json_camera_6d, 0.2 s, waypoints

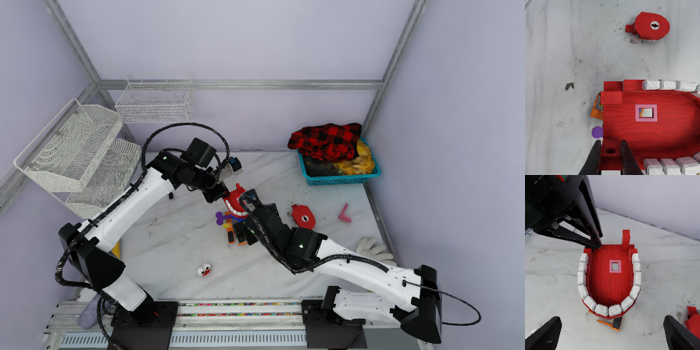R -39 121 692, -44 -26 86, 86 -40 31, 91. L -123 56 754, 43 34 84, 51 68 -54, 16. Camera 883, 1 -62 -79
{"right": {"position": [-0.039, 0.121, 0.692], "rotation": [-0.266, -0.876, -0.402, 0.859, -0.405, 0.314], "gripper": 0.091}, "left": {"position": [-0.123, 0.056, 0.754], "rotation": [0.744, -0.656, -0.122, 0.507, 0.675, -0.536], "gripper": 0.016}}

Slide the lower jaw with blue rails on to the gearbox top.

{"right": {"position": [-0.042, 0.115, 0.689], "rotation": [-0.244, -0.877, -0.414, 0.859, -0.393, 0.327], "gripper": 0.092}, "left": {"position": [-0.123, 0.058, 0.758], "rotation": [0.747, -0.655, -0.114, 0.508, 0.673, -0.537], "gripper": 0.000}}
